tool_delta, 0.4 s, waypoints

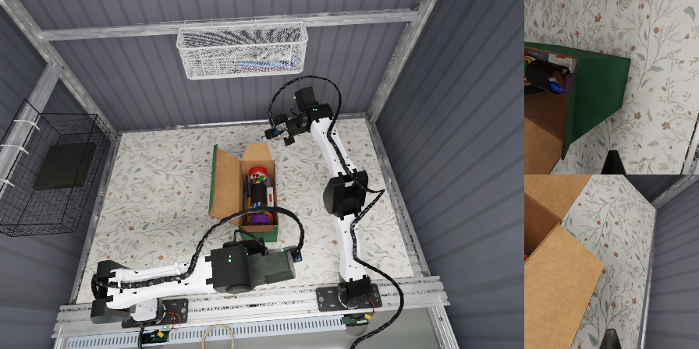R 0 754 597, -84 53 7, -30 -59 75, 0. L -17 739 197, 14 85 51, 16 49 -86, 0. Camera 962, -1 86 51, 100 1 0

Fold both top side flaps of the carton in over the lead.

R504501498500499499500 L493493499504497500500
